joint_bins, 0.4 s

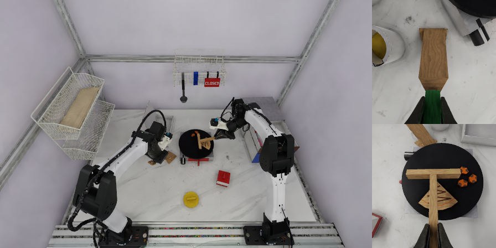R joints 10 128 116 -73 -39 -82, 429 -118 132, -4 63 -77, 100 7 0, 11. L joints -22 92 70 -54 1 11, 315 173 112, 22 -11 -97, -55 -84 -3, 17. Camera -126 54 890, 65 -1 -76, 0 -100 1

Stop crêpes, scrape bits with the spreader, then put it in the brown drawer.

128 128 128 128 128 128 0 137 123 124 126 132 154 0
